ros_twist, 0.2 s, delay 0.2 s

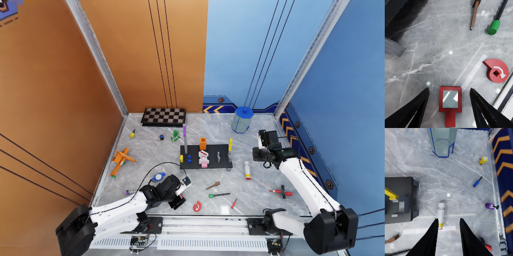R 304 -285 170, 54 -10 -84, -3 -99 10, 37. L 137 125 31, 29 -43 -86, -82 -57 0, 73. Camera -131 52 897, 64 1 -77, 1 -100 -1

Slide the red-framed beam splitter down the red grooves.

right_twist: {linear: {x: 0.000, y: 0.000, z: 0.000}, angular: {x: 0.00, y: 0.00, z: 0.00}}
right_gripper: {position: 0.037}
left_twist: {linear: {x: -0.004, y: 0.003, z: -0.011}, angular: {x: 0.03, y: 0.02, z: 0.01}}
left_gripper: {position: 0.073}
